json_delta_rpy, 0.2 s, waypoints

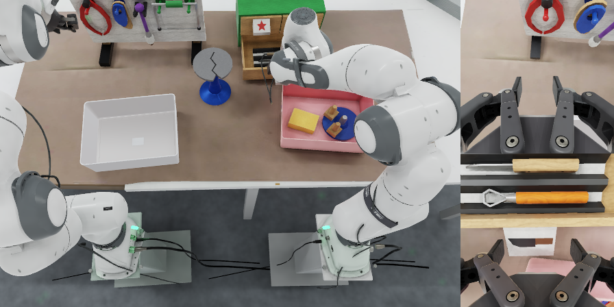R 549 -216 63, 12 -1 -99, 3 -100 2, 88. L 527 482 343, 49 4 -87, 8 -100 0, 44. Camera -192 -12 1110, 38 1 -92, 0 -100 -1

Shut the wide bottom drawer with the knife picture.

{"right": {"position": {"x": 5.9, "y": 6.7, "z": -16.1}, "rotation": {"roll": 0.8, "pitch": 0.2, "yaw": 0.1}}, "left": {"position": {"x": 0.2, "y": 0.2, "z": 0.1}}}
